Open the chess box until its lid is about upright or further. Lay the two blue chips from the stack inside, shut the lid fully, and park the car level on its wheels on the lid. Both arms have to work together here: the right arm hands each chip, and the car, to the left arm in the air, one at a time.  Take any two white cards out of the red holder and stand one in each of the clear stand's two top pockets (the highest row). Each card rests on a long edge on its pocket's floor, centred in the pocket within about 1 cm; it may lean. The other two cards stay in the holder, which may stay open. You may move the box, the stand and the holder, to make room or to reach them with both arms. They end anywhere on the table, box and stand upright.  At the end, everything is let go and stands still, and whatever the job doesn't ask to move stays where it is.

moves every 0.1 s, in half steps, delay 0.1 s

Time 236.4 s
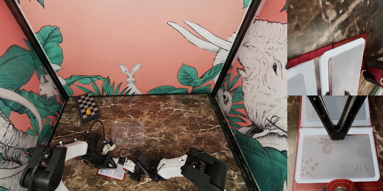C546 R471718318432571518524498597021 L457718322567573486571431486015

L508496499
L508496499
L508496499
L507496497
L507496497
L507496497
L507496497
L507496497
L507496497
L509496496
L511496496
L511496496
L513496495
L513496495500502494500
L513496495500502494500
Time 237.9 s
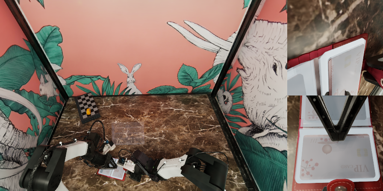C546 R471718318432571518524498597021 L458718322566574486572432486016

L513496495499502492500
L513496495497502493500
L513496495497502493500
L513496495497502493500
L513496495497502493500
L513496495499502492500
L513496495497502493500
L513496495497502493500
L513496495497502493500
L513496495499502492500
L513494495499502492500
L511494496498502488500
L511492496495502482500
L511490496496502478500
L509488496494502472500
L509486496493502471500
L510484498494502468500
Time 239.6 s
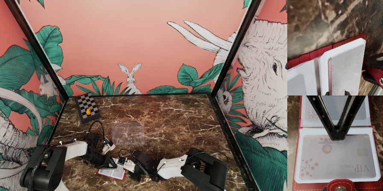C546 R471718318432571519525498597021 L457718322570570486568428486016

L510484498495502474500
L510484498495502481500
L510484498496502484500
L510484498494502485500
L510484498494500485500
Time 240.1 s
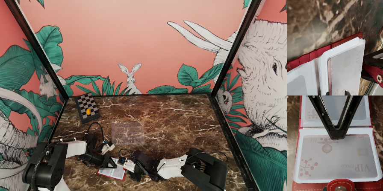C546 R471718318432571519525499597021 L457718322574566485565425486016

L510484498494500485500
L510484498494500485500
L510484498494500485500
L510486498495500487500
L510486498496498489500
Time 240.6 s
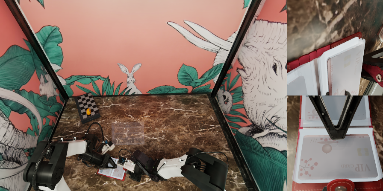C546 R471718318432571519525499597021 L457718323574565484563424486016

L509486496496498489500
L509486496496498489500
L509486496496498489500
L509484496496498491500
L509482496496498491500
L509480496496498491500
L509478496496498491500
L509476496496498491500
L509474496496498491500
L509474496496498491500
L507476497496498491500
L507478497496498491500
L507478497496498491500
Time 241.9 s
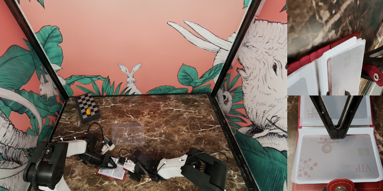C546 R471718318432571519525498597021 L458717322575564484563423486016

L507480497497498493500
L507480497497500493500
L506482498497500493500
L506486498498500494500
L504490499
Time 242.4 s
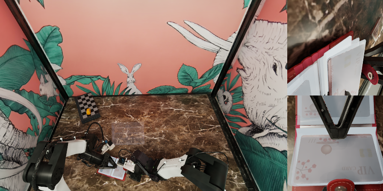C546 R471717318432571519525498597021 L458716322576562484561422487016

L504492499
L504492499
L504492499
L502492499
L502492499
L502494499
L502496499
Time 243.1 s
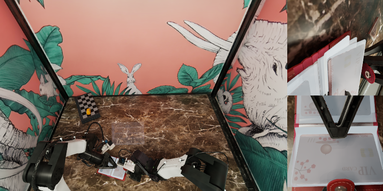C546 R472718318433571519525498597021 L458715322577562483560421487016

hold
hold
hold
hold
R497496499
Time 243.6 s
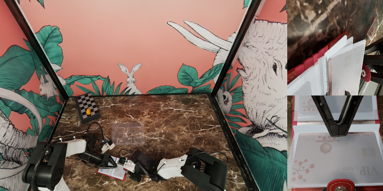C546 R472718318433572519525498597021 L459714322578561484559420488016

R497496499
R498496501
R498496501 L500504500
R498496501 L500504500
R497496499 L500504500
R498496501 L496510500
R498496501 L494514500
R498496501 L492520501
R496496500 L490526502
R496496501 L488528502
R496496501 L486528503
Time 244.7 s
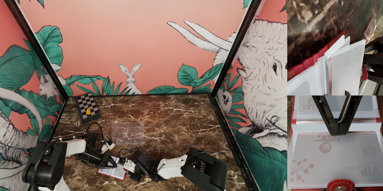C546 R472718318433572519525498597021 L459714322579559484557419488016

R496496501 L484530502500500506500
R498496501 L484532502501500508500
R498496501 L484532502502500510500
L484532502502500510500
L484532502502500510500
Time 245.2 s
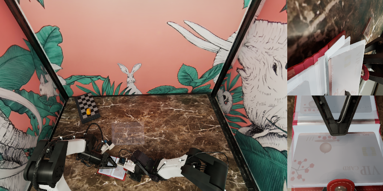C546 R472718318433572519525498597021 L459714322580557484556418488016

L485532501502500510500
L485532501502500512500
L485532501502500512500
L485528501502502512500
L487524501500502511500
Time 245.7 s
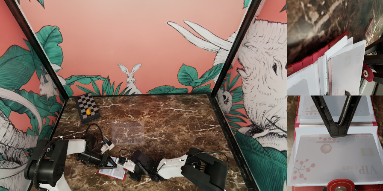C546 R471717318432571519525498597021 L458716323580557484556418488016

L489516500502502510500
R503504497 L491512499501502508500
R505506496 L492508501501500508500
R506506498 L494504500
R506506498 L496502500
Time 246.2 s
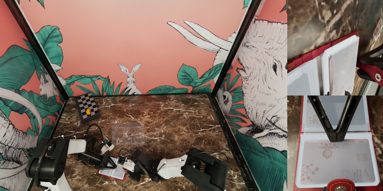C546 R471717318431570519525498597021 L457718322578560483559420487016

R506506498
R505506496
R506506498
R506506498 L502498499
R506506498 L506498500
R506506498 L508496499
R506506498 L509496501
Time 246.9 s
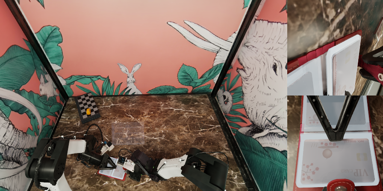C546 R471717318431570519525498597021 L457719322577561484560421488016

R504506499 L509496501
R503506497 L505496502
R501504497 L503496503
R502504499 L503496503
R502504499 L503496503
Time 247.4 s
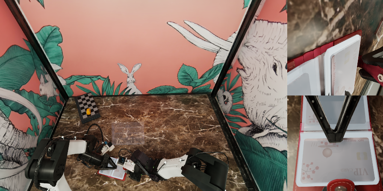C546 R471717318432571519525498597021 L458718322577562484560421488016

R502504499 L503496503
R502504499 L503496503
R502504499 L503498501
R502504499
R501504497
R502504499
R502504499
R502504499
R501504497 L504498500
R502504499 L508496499
R502504499 L506496500
R502504499 L506496500
L504498500
L504498500
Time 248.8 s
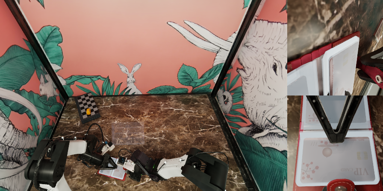C546 R471717318432571519525498597021 L458718322577562484561421489016

L504498500
L504498500
L504500499
L504500499
L504498499
L504498499
L504498499
L504498499
hold
L504496499
L504494499
L502492499
L502490499
L502490499
L502490499
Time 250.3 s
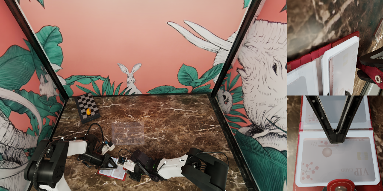C546 R471717318432571519525498597021 L458718322577562484561422488016

L502492499
L502492499
L502494499
L502494499
L502494499
L502494499
L502494499
L502494499
L502496499
hold
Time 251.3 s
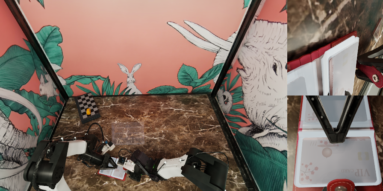C546 R471717318432571519525498597021 L458717322577562484561421488016

hold
hold
hold
hold
hold
hold
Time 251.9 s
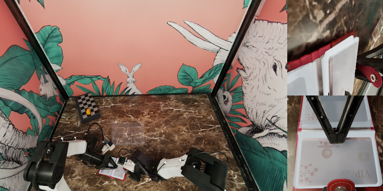C546 R471717318432571519525498597021 L459717322577561484560421488016

hold
hold
L498502501500500500484
L496504501500502500484
L498504501
L498506501
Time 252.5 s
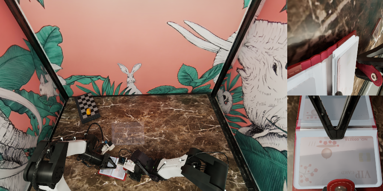C546 R471717318432571519525498597021 L458717322577562484560421487001

L498508501
L496510501
L496512501
L494514502
L494512502
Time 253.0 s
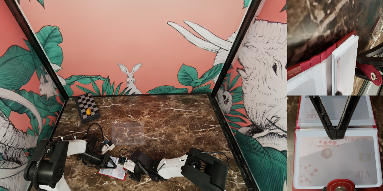C546 R471717318432571519525498597021 L458717322577561484560421487001

L494512502
L494510502
L494510502
L494510502
L494510502
L496510501
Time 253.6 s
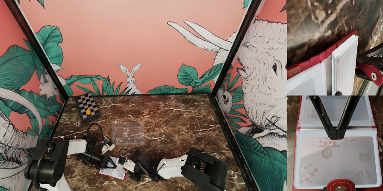C546 R471717318432571519525498597021 L458717322578560483559420487001

L496508501
L496508501
L496506501
L496506501
L496506500
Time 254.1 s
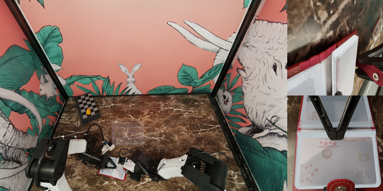C546 R471717318432571519525498597021 L458718322578560483559420487001

L496504501
L496504501
L496504501
L498504501
L498504501
L498504501
L498504501
L498504501
L498504501
L498504501
L486496503
L476488505
L466480506
L457474506
L447472507
L443470509
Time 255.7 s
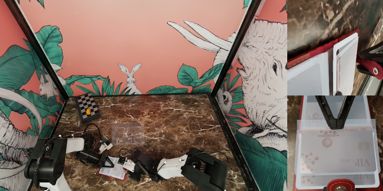C546 R471717318432570519525498597021 L453716324577561484560421487001

L441470508
R500494500 L440472506
R498492501 L450474504
R497492499 L460474500
R498492501 L468474499
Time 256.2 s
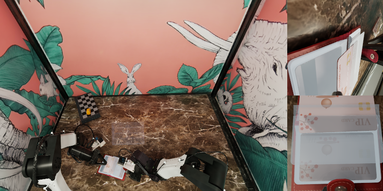C546 R471718318432571519526499597021 L444713326577562484561421488000

R498492501 L473474497
R498492501 L478474498
R498492501 L478474498
R498492501 L483474494500502494500
R498494501 L485474489498504494500
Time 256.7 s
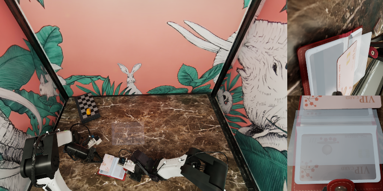C546 R472718318433572519525498597021 L439711328576563485562422488000

R496494501 L489476487498504494500
R496494501 L493478488498506494500
R496494501 L497482486500506494500
R496494501 L499484487498506494500
R496494501 L499484487498504494500
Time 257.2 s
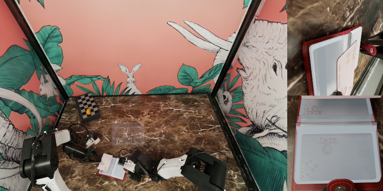C546 R472718318433572518525498597021 L437710328576563485562422488000

R496494501 L499484487498504494500
R496496501 L500486489500504494500
R496494501 L502488493
R496496501 L501492497
R496496501 L502496499
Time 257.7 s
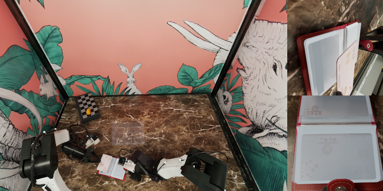C546 R472718318433572518525498597021 L437708327577561483559421487000

R496496501
R496496501
R496496501
R496496501
R496496501501500502519 L506482511507508508500
R496496501501500502519 L514464520515520516500
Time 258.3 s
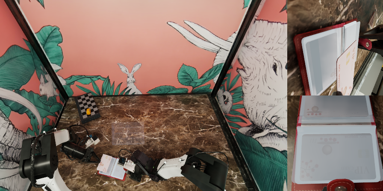C546 R472718318433572518525498597026 L437708327577561483559421486000

R496496501503500501514 L518450530522530524500
R496496501 L521442526527536531500
R509486501503498501500 L517446521525534533500
R520474503503496501500 L513452518524532534500
R529464504503494501500 L512460521524532536500
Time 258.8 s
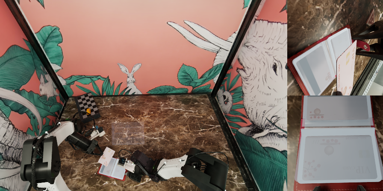C546 R472717317432571518524499597039 L442698334564574479563434459000

R534462500502490499500 L512464525524532536500
R529480504501494497500 L513466529529532536500
R522500502499494496500 L512466532531530535500
R515512499498496494500 L512468536532530535500
R513514501498498494500 L511468541535528536500
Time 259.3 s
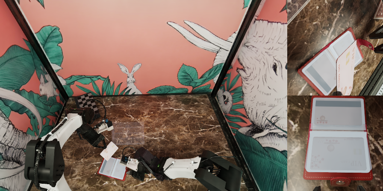C546 R475710317430569516521498598039 L446692340545587480561454436000

R510512505 L513470544537530535500
R510510505 L513472546539530534500
R508508503 L515476550539530534500
R505508502 L517478556541528534500
R502506499 L521480561543528533500
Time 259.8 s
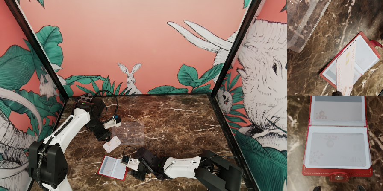C546 R476711317431571516521498598039 L451685348527596493553479417000

R502504499 L522482564544528532500
R500504500 L527482571548526531500
L529478577550526530500
L535476581554524529500
L538474584556524528500
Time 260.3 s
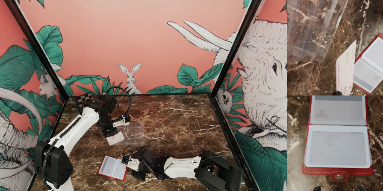C546 R476711317431571516520498598039 L457682355510599510537505407000

L541474585559522525500
L544472588561520524500
L549470589562518521500
L553468589564518521500
L558470589565516518500
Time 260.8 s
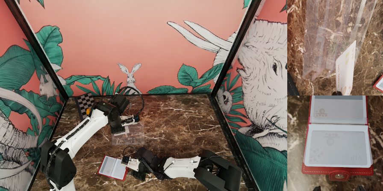C546 R477712317431571516520498598039 L465680364500594535518534408000

L561472586566514516500
L558482580565512514500
L556488573560508511500
L550484569556504507500
L545480562550502502500
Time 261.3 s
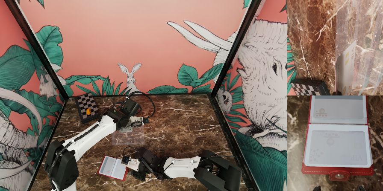C546 R477712317431571516520498598039 L475681373497581559503559419000

L540478553547500499500
L535478547540498498500
L533480541537498497500
L531480537535498495500
L529482532533498496500
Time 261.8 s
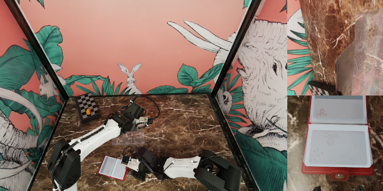C546 R477712317431571516520498598039 L479682378498572570499570428000

L531482531531498497500
L528480528528498496500
L522480524524496495500
L516478520521494494500
L513480517519494495500
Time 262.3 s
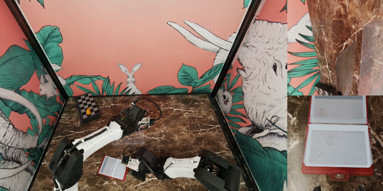C546 R477712317431571516520498598039 L481682380498567574497574433000

L512480515517494494500
L514482514517496494500
L513482512515496494500
L509486512512496493500
L506488511509498495500
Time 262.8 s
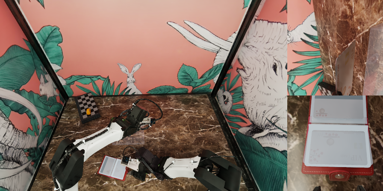C546 R477712317431571516520498598039 L483680381497563578498578437000

L503492507505498496500
L501496504
hold
hold
hold
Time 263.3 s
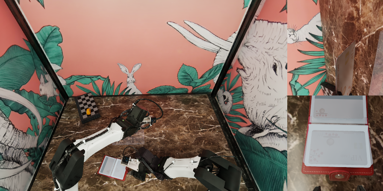C546 R477712317431571516520498598039 L483679382498561579499579439000

L499502496486500497500
L499504492471500498500
L502504489460502496500
L501504485453502494500
L490512478447502496500
L487520471444502498500
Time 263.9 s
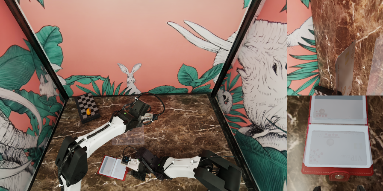C546 R477712317431571516520498598039 L486678383500573569502569427000

L485524467455502500500
L485522465467502502500
L486518469477502502500
L492506479485502501500
L496500489491502499500
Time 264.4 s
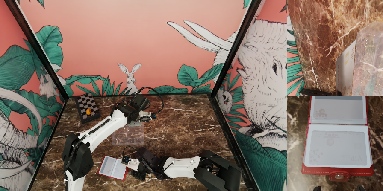C546 R476712317431571516520498598039 L484681380499583556501556417000

L497498493493502498500
L497498497
L497498499
hold
hold
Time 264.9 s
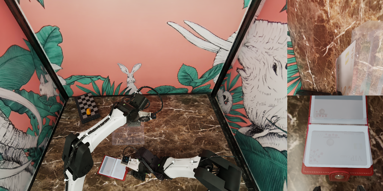C546 R476712317431571516520498598039 L484680379500585553501553415000

hold
hold
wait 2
R499500498489510504500 L499502503
R500500496478518509500 L499502503
R500500494468526512500 L499506503
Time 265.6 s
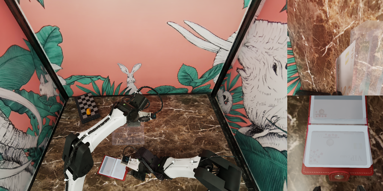C546 R476711317431571516524501597039 L484681379500585553501553415000

R500500489463530514500 L497508503
R504504488458532514491 L497506503
R507506485456534514491 L499508503
R507506485454534515494 L499518503
R505506485455534517500 L500528500
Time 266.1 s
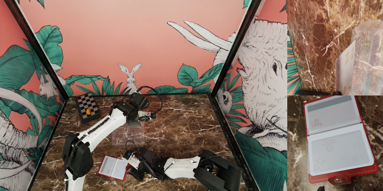C546 R475711317428568515541524588031 L483681380500585553502553415000

R503502486457534516500 L500538500
R503500486457534516500 L498540501
R503500486457534516500 L501540502
R503500484457534516500 L501544504
R502500482457534516500 L501532504
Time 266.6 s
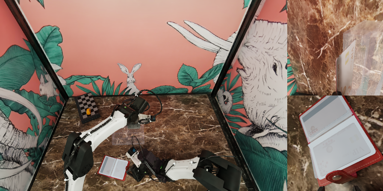C546 R475710317426565515556547568030 L483689379499585552501552415000

R500498483458534518500 L502516506
R501498485458534518500 L502506506
R500498483458532518500 L501506502
R500498483458532518500 L497508499500500500514
R499498481460532518500 L497508497500500500514
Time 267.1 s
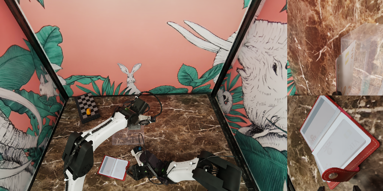C546 R475710316423561516562567540030 L483690380500585553502553415003

R499500481460532518500 L497506499500500500511
R500502483459534516500 L499502498
R499504487459534516500 L500476489502500499506
R501508491459536516500 L502458476502500499506
R503512490461536515500 L499440464
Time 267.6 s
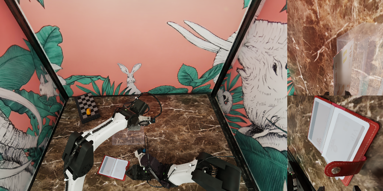C546 R474709314420557516559580510030 L483691379499585553501553415019

R503514490462534512500 L498420456
R496524495476524509500 L502424465
R491536499485516506500 L506438476
R496532500494510502500 L503458486
R500514500499506503500 L502470489
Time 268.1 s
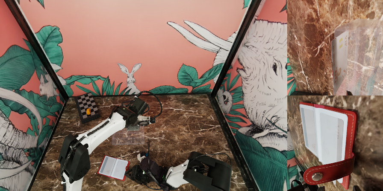C546 R474716314420557518556582488030 L482685375500586552501552414019

L503468490
L503468490
R496502500 L504468494
R485504501 L501472497
R476504505 L500482500
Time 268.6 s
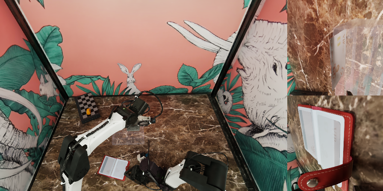C546 R473715314419556519555583488030 L483682374500585553502553415019

R469500508 L498496501
R469498508
R474504505 L501506502
R485510501 L501504502
R489510500 L501504502
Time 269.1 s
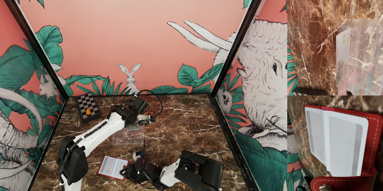C546 R466714316418554519553584489030 L483681374500584554502553416019

R490506502 L501504502
R490506502 L501506502
R488504502 L501506502
R487504501 L500506500
R487506501 L501504502
